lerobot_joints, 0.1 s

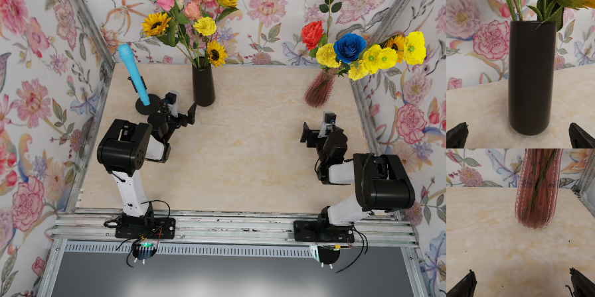R joints 0 90 16 57 2 -2, 377 -315 89, 96 -4 -28, -3 -100 4, 93. L joints -8 110 33 76 13 0, 452 201 127, 93 -36 -2, -36 -93 0, 93. Camera -157 45 907, 46 0 -89, 2 -100 1
{"right_j1.pos": -0.4, "right_j2.pos": 89.9, "right_j3.pos": 16.0, "right_j4.pos": 57.3, "right_j5.pos": 1.5, "right_j6.pos": -1.7, "right_grip.pos": 100, "left_j1.pos": -8.4, "left_j2.pos": 110.3, "left_j3.pos": 33.2, "left_j4.pos": 75.7, "left_j5.pos": 12.8, "left_j6.pos": 0.0, "left_grip.pos": 100}

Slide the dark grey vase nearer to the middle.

{"right_j1.pos": -0.4, "right_j2.pos": 89.9, "right_j3.pos": 16.0, "right_j4.pos": 57.3, "right_j5.pos": 1.5, "right_j6.pos": -1.7, "right_grip.pos": 100, "left_j1.pos": -8.8, "left_j2.pos": 112.3, "left_j3.pos": 35.9, "left_j4.pos": 78.2, "left_j5.pos": 15.3, "left_j6.pos": -1.2, "left_grip.pos": 100}
